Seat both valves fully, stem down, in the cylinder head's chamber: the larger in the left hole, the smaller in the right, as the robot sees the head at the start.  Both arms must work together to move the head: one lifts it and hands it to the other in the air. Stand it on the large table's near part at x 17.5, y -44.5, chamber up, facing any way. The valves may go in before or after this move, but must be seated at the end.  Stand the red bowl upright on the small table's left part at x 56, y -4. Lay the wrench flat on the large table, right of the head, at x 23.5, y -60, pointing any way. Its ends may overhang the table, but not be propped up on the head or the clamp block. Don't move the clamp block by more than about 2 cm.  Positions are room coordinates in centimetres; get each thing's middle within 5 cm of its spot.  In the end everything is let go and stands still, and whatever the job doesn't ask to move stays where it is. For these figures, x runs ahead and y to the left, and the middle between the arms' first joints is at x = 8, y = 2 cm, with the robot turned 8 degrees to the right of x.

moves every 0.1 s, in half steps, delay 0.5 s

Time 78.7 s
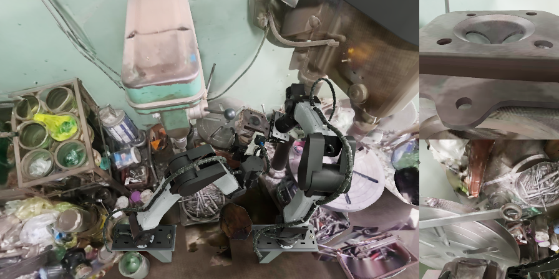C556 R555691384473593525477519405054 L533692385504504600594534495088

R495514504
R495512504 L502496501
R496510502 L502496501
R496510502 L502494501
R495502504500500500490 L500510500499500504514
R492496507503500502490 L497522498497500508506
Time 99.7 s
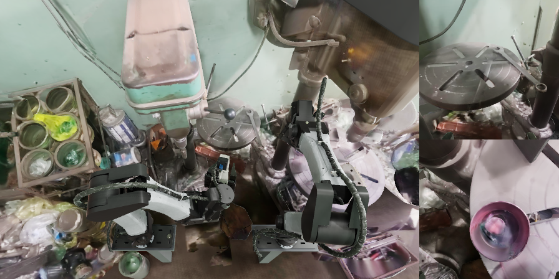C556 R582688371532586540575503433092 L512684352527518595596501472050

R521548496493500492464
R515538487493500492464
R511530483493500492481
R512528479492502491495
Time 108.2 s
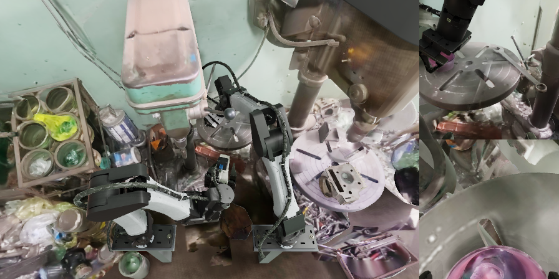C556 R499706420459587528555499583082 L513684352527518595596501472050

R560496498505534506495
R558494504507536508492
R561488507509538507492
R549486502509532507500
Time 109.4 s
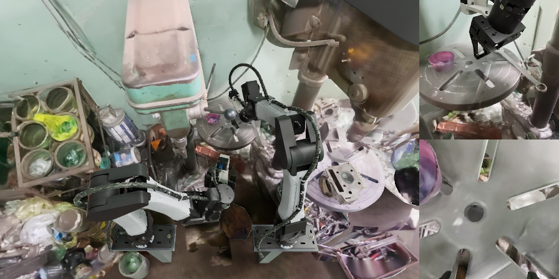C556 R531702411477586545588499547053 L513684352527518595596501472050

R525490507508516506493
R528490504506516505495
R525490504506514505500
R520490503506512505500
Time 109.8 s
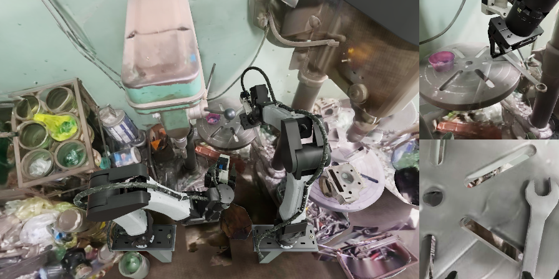C556 R539702410484585550594498533046 L513684352527518595596501472050

R518490503506510505500
R518490503505510504500
R518490503505510504500
R514490505505508504500
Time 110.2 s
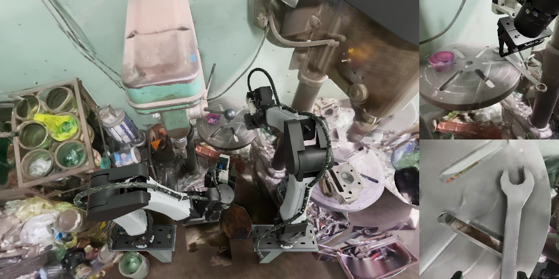C556 R543703410488585552597498526039 L513684352527518595596501472050

R508492503505506504500
R504492505505504504500
R501490506505502504500
R499488504505500504500
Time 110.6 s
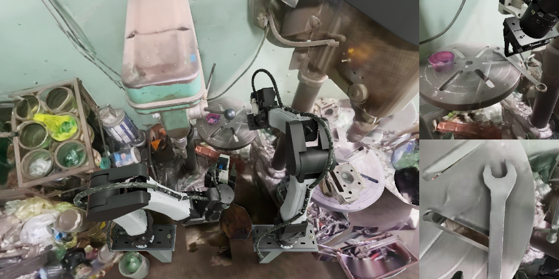C556 R546703410490584553598498521039 L513684352527518595596501472050

R498488506505500504500
R498488506505500504500
R498490506505500504500
R498490506505500504500
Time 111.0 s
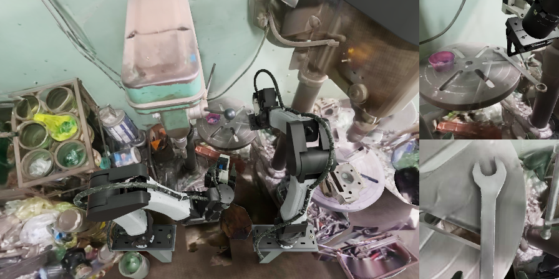C556 R547703409492584553598498518039 L513684352527518595596501472050

R498490506505498504500
R498490506505498504500
R496490505505498504500
R496490505505498504500
R498490503505498504500
R498490503505498504500
R496490505505498504500
R498490506505498504500
R498490506505498504500
R498490506505498504500
R498490506505498504500
R498490506505498504500
R499492504
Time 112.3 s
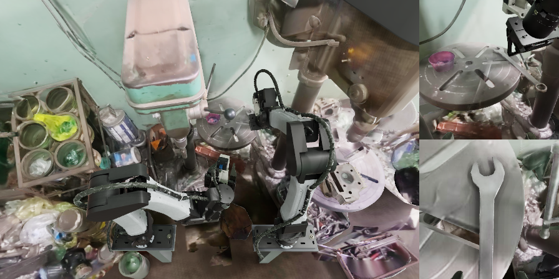C556 R548703409492584554598498517039 L513684352527518595596501472050

R498494503
R494498501
R494500501
R496500499
R493506499
R493512499500500503500
R492516501
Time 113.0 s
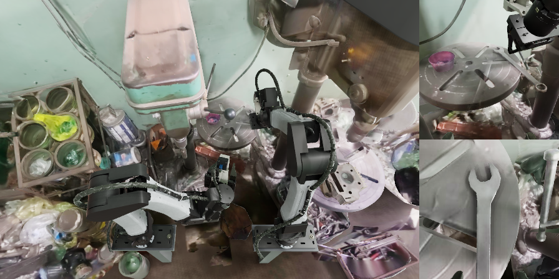C556 R548701410492583555599498517039 L513684352527518595596501472050

R492520501
R490522503499502502500
R492524504
R493530502
R492536501494504501500
R491540498494502501500
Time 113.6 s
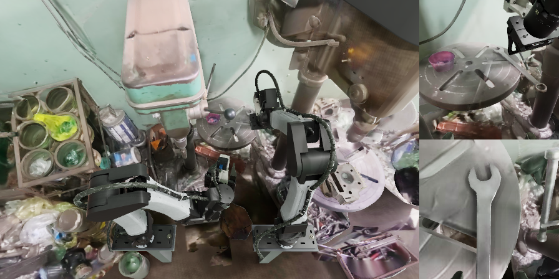C556 R548702410492582556599498517039 L513684352527518595596501472050

R491546495492502501500
R491548495493502499500
R490542497493502499500
R490542497493500499500
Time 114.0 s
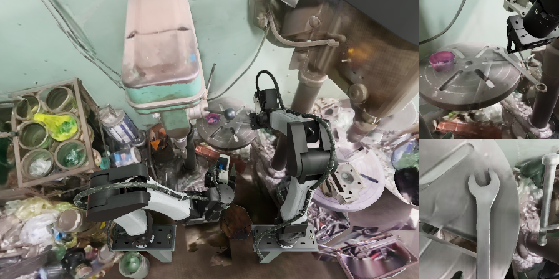C556 R548702411492581558599499515039 L513684352527518595596501472050

R491542498494500501500
R492544497494500501500
R494548495493500499500
R492546497493500499500
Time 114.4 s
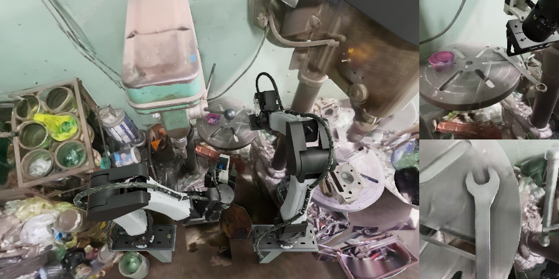C556 R548705411492581558599499514039 L513684352527518595596501472050

R492544497493500499500
R492544497493500499500
R494546495493500499500
R494546495493500499500
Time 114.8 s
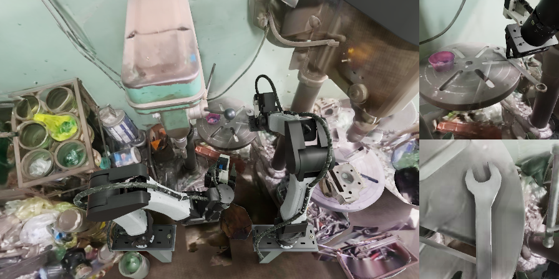C556 R548707411492581558599499514039 L513684352527518595596501472050

R492546494493500499500
R492546494
R494546495
R493544492493500499500
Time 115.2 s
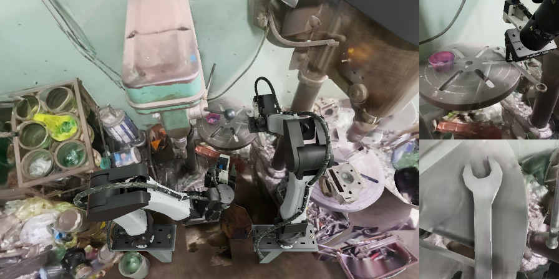C556 R548709412492581558599499514039 L513684352527518595596501472050

R493544489491500498500
R494544485488500499500
R495546484488500499500
R495546484488500499500
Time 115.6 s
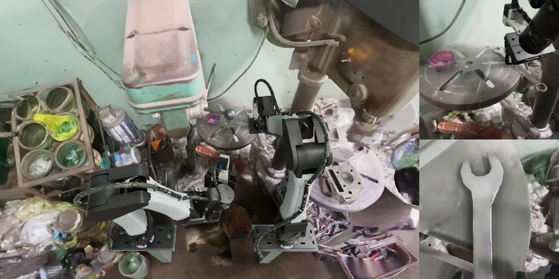C556 R548711412492580559599500514039 L513684352527518595596501472050

R493546482487498497500
R493546482487498497500
R495546481486498499500
R495546481486498499500
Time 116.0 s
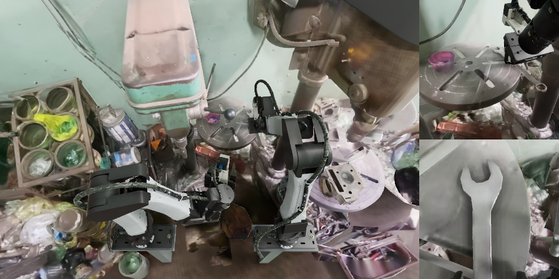C556 R548711413492580560599500514039 L513684352527518595596501472050

R493544482486498499500
R495546481487500497500
R495546481487500497500
R495546481487500497500
R495546481486498499500
R495546481484498498500
R495546481484498498500
R495546481484498498500
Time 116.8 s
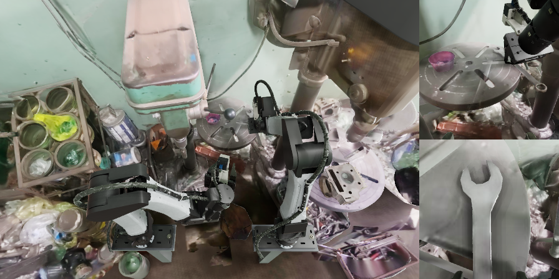C556 R548711413492579561599500514039 L513684352527518595596501472050

R495546481484498498500
R495546481484498498500
R500500500500500500500
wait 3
R498508499
R498512499
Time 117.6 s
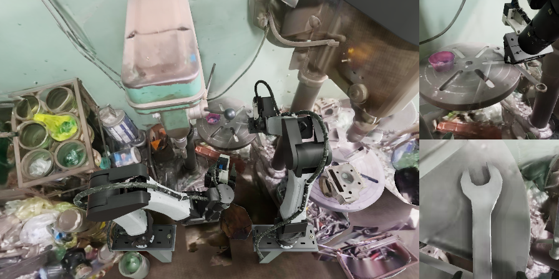C556 R547711413492579561599500514039 L513684352527518595596501472050

R500512500500500500462
R498512499500500500462
R500512497498500499483
R501512498498500499489
R501512498498500499489
R501512498498500499489
R506492495
R512470491
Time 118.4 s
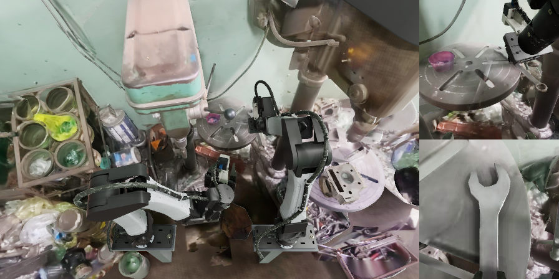C556 R547711414492578562599500514012 L513684352527518595596501472050

R523452470496498499490
R535434451496498499490
R538432451498496499490
R528440461
R514458473500492500490
R506472476499492502490
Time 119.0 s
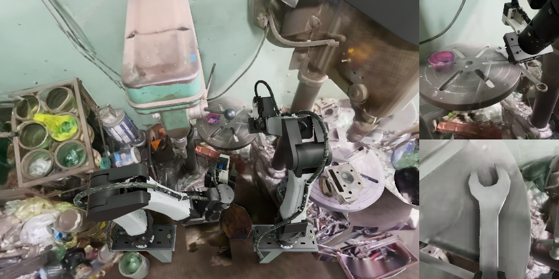C556 R548710412492580560599500513012 L513684352527518595596501472050

R505474481500492503490
R505470486503494502490
R506464489506494502490
R503464492507494501490
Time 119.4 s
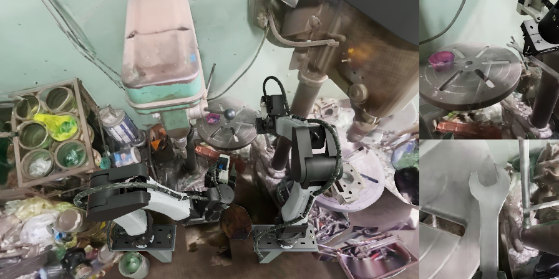C556 R554703405494581558599499513012 L513684352527518595596501472050

R503464492507494501490
R502468497507496501490
R500472500506496502490
R499474504506496502490
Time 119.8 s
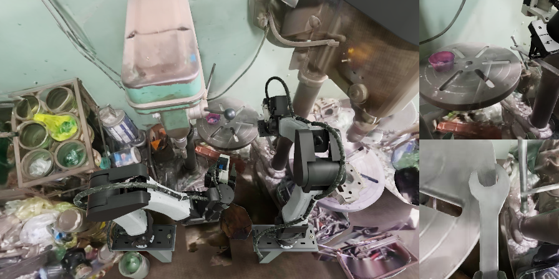C556 R556702401493583555599500514012 L513684352527518595596501472050

R498474506508496503490
R497472508509496502490
R497472508509496502490
R497472508509496502490
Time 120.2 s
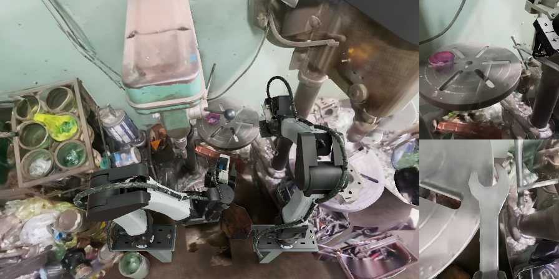C556 R557701400493583555599499514012 L513684352527518595596501472050

R497472508509496502490
R497472508509496502490
R495472509509496502490
R498472509509496502490
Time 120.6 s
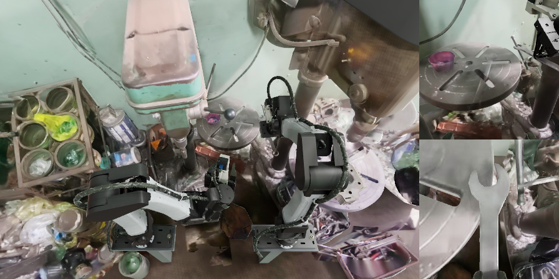C556 R557701399492584554599500515012 L513684352527518595596501472050

R498474509509498502490
R498478509509498502490
R498480509507498501490
R498480509507498501490
R498480509507498501490
R498480509507498501490
R498480509507498501490
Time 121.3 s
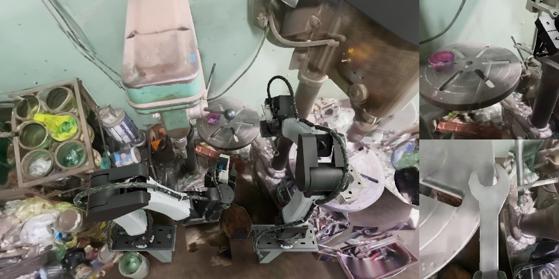C556 R557700399492583555599500515012 L513684352527518595596501472050

R498482509507498501490
R497486508506498502490
R498490506
R499492507
R501494506
R501494506
R499494507
R499494507
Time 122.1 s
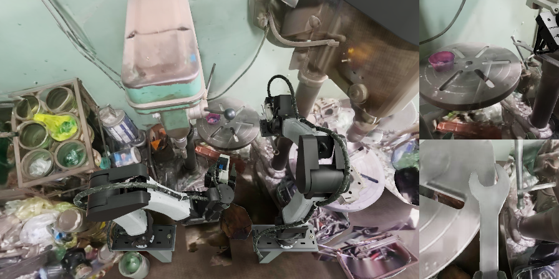C556 R556699399491582556599500516012 L513684352527518595596501472050

R512482481503506502490
R524472456504512505490
R536464434502518507490
R527474445501516506490
R526482444497518508490
R526490434493518509490
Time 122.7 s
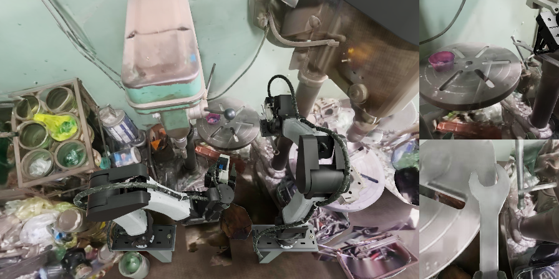C556 R557698399491582556599500516012 L513684352527518595596501472050

R534488420491522511490
R526490437494518511490
R523488437494516511490
R524492433493516512490
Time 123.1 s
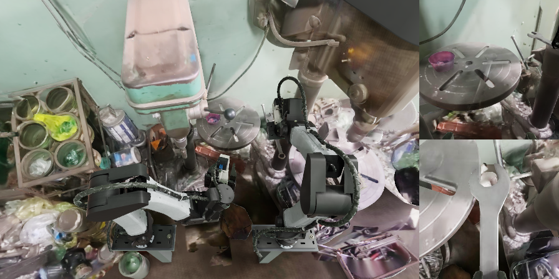C556 R562691391494579561600501510012 L513684352527518595596501472050

R530488419491520511490
R519492436493516509490
R516492437491514511490
R520496432490516513490
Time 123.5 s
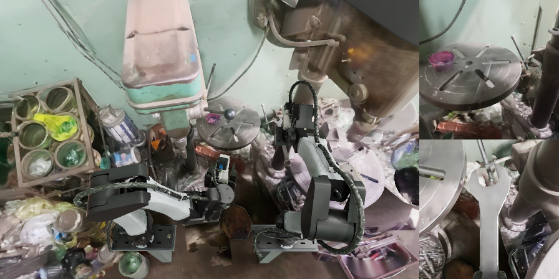C556 R567686381497578562600504501012 L513684352527518595596501472050

R530494419489520514490
R517496435491514511490
R516496434489512511490
R517496432487510510490
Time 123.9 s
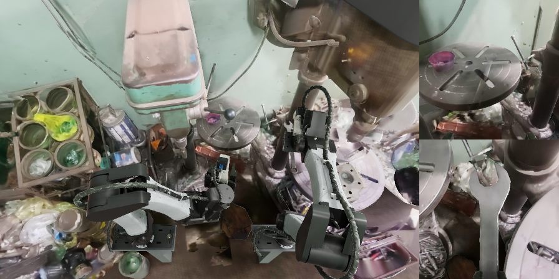C556 R572681371500577563600506492012 L513684352527518595596501472050

R526488421487514510490
R517484442492508507490
R516476444492506504490
R518476441491506505490
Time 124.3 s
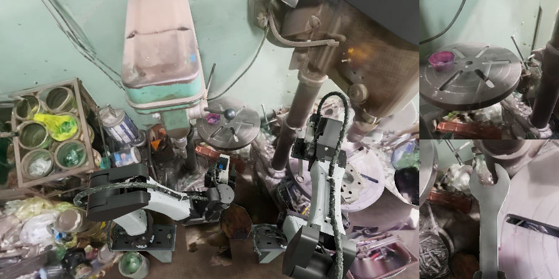C556 R578678361504578563598510481012 L513684352527518595596501472050

R528472428489512504490
R517478445490506503490
R512480446488504503490
R515482441486504505490
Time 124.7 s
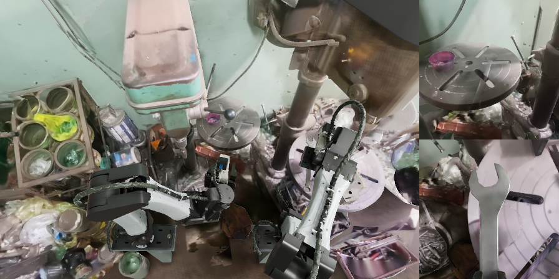C556 R583676350508580559595511471012 L513684352527518595596501472050

R528476428485510503490
R518482448489504501490
R520488458488496503490
R530492458488494506490
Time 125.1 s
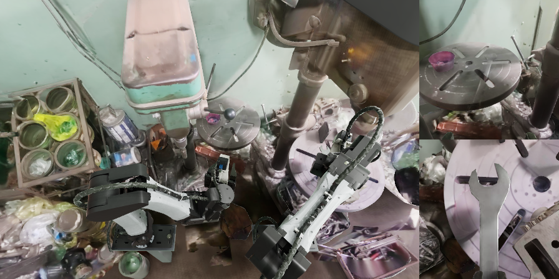C556 R589672340515583554592509462012 L513684352527518595596501472050

R543488455489498504490
R557490466493490502490
R560494481496482502490
R559496493499478502490
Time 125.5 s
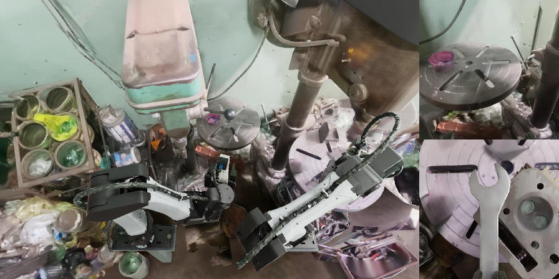C556 R595668329522585548589503454012 L513684352527518595596501472050

R568500504502474501490
R573502516506470502490
R583500524508470499490
R585506533510468500490
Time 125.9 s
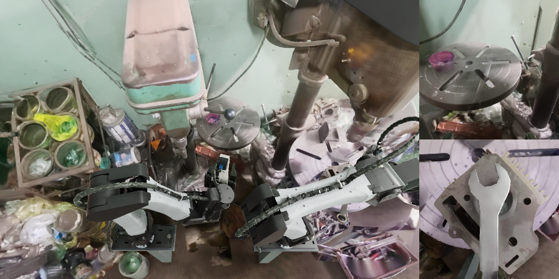C556 R605667321524588542587500450012 L513684352527518595596501472050

R582514541510466500490
R571514542510468500490
R564520552510466500490
R556526561512464501490
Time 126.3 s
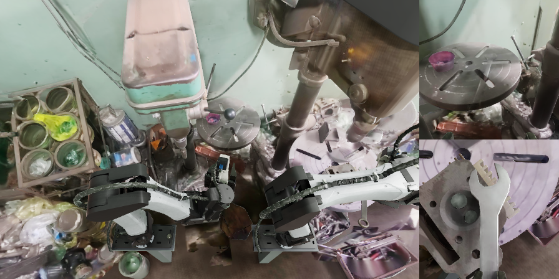C556 R617669321517589543592502460012 L513684352527518595596501472050

R543526561510466503490
R536534568510466503490
R529538573510466503490
R524538574510468503490
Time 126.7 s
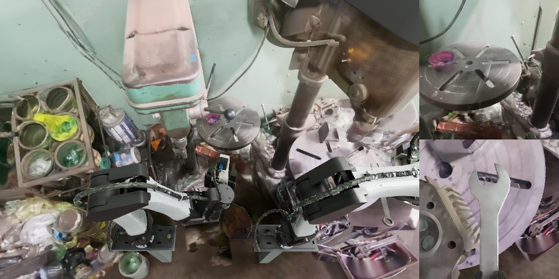C556 R630672325512588546596501473012 L513684352527518595596501472050

R522542576511468506490
R524544577509468505490
R522542573509470505490
R522546576509468505490
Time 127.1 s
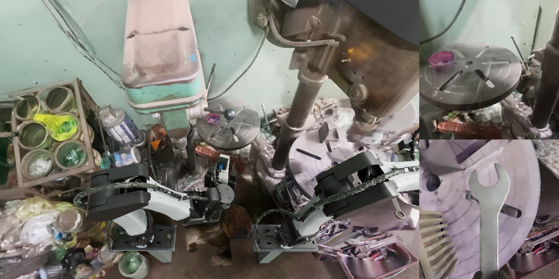C556 R638677334505587549599500490012 L513684352527518595596501472050

R520548576509468507490
R519544573509470507490
R514552574508470509490
R510556571508468509490
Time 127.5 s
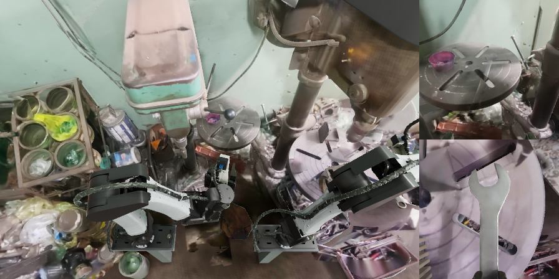C556 R643684345498586551600499506012 L513684352527518595596501472050

R503544555507476511490
R493546538504482511490
R487546523504488511490
R487546517504492511490
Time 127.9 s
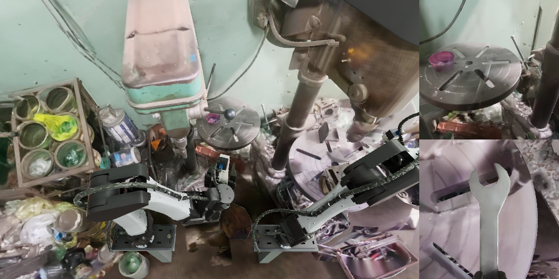C556 R648691355492585552598497520012 L513684352527518595596501472050

R485550516503494512490
R479548511502496514490
R474544510502496517490
R473538509501498518523
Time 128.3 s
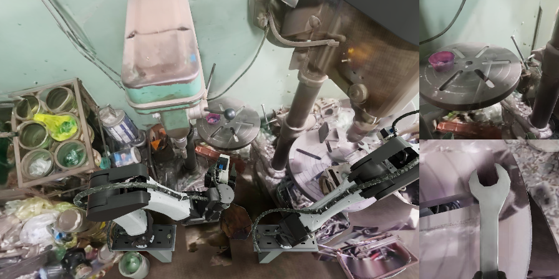C556 R651696361488584553595495530012 L513684352527518595596501472050

R473532509501498518523
R471530508501498518519
R471530505498498519500
R469532504498498519500
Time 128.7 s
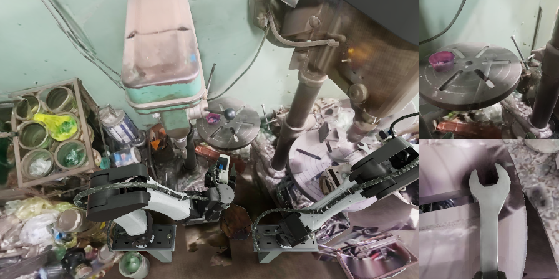C556 R653700361489584553595493531012 L513684352527518595596501472050

R469532504497498520500
R467504497498498519500
R465476490498498519500
R457452454500500513500
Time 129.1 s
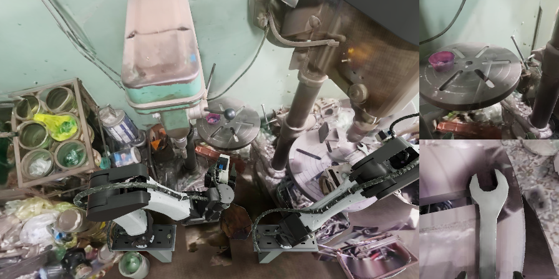C556 R653699362490583555595492531034 L513684352527518595596501472050

R452428422505502504500
R446412393510504497500
R442414379510504497500
R440428385510502500500
R433440390509498502500
R418456414505494506500
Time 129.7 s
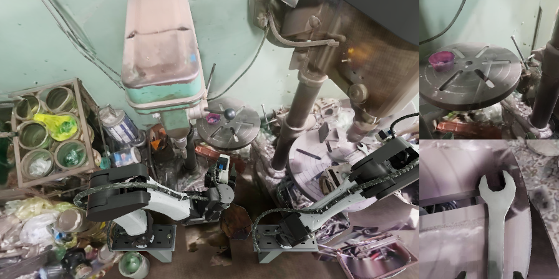C556 R650692355492583555595490530034 L513684352527518595596501472050

R408468436500492510500
R407480461499490514500
R408496482497490518500
R415508489492492519500
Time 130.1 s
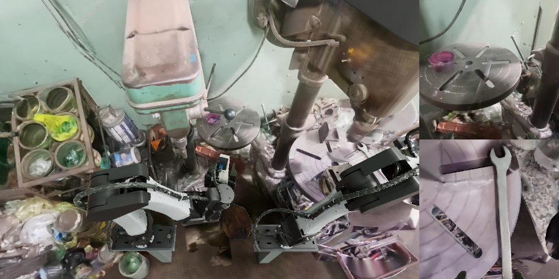C556 R648678337504581559595478524034 L513684352527518595596501472050

R422514493491494521500
R431514495490496520500
R441514495490498520500
R444516497490498520500
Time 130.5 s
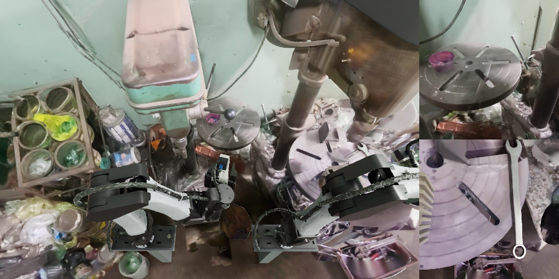C556 R639671328506581558593474527034 L513684352527518595596501472050

R448516498491498521500
R451518498491498521500
R451518498491498521500
R451516498491498521500
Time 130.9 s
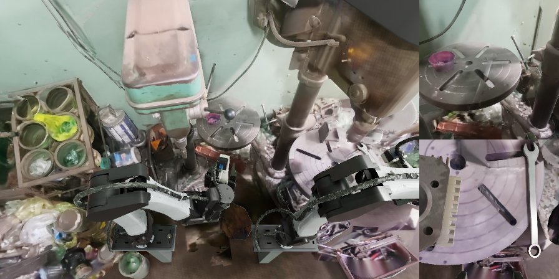C556 R632670327505583556592475529034 L513684352527518595596501472050

R456516499492498519500
R461514498495500519500
R466516499495500519500
R468516498497500520500
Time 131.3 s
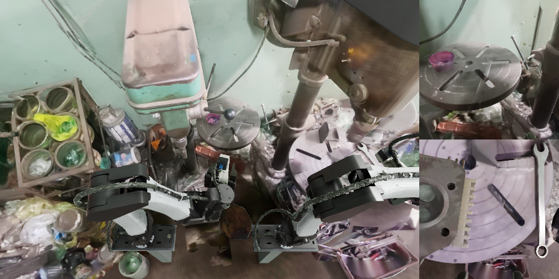C556 R628670326504584554592476531034 L513684352527518595596501472050

R470516500497500520500
R470516500497500520500
R470516500497500520500
R470516500497500520500
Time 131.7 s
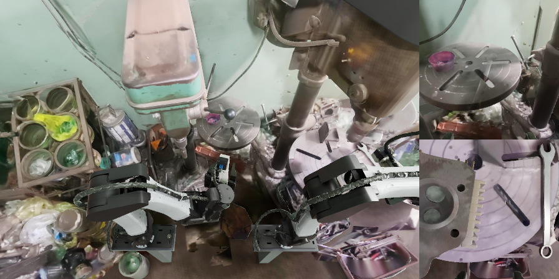C556 R627670326504585553592476532034 L513684352527518595596501472050

R470516500497500520500
R473516499497500518500
R480514500496502515500
R490510500497502510500
R496506499499502507500
R497506500499502507500
R498506499
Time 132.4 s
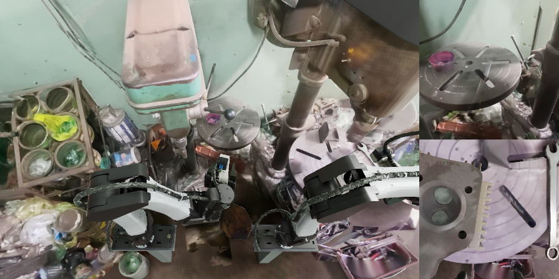C556 R624671326500585552593480532034 L513684352527518595596501472050

R500506500
R500506500
R500506500
R500506500
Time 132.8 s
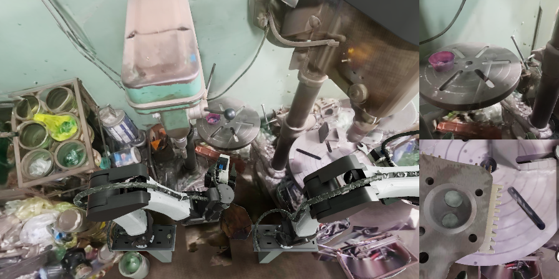C556 R623672326498586551593483532034 L513684352527518595596501472050

R500504500
R500506500
R500506500
R502506501
R502506501
R502506501
R500506500
R500504500
R500504500
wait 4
